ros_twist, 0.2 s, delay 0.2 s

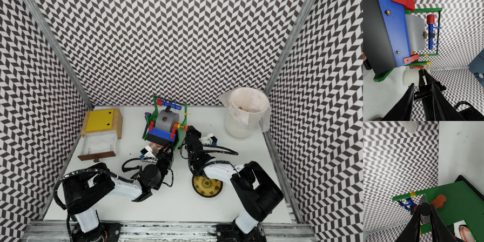R 419 -102 182, 97 6 -22, -22 10 -97, 17. L 323 -5 182, 95 -32 5, -6 -3 100, 34. Camera -103 -68 887, 63 2 -78, 1 -100 -1

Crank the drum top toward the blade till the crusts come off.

right_twist: {linear: {x: -0.019, y: 0.006, z: -0.022}, angular: {x: -0.02, y: 0.02, z: 0.00}}
right_gripper: {position: 0.001}
left_twist: {linear: {x: 0.000, y: 0.000, z: 0.000}, angular: {x: 0.00, y: 0.00, z: 0.00}}
left_gripper: {position: 0.034}
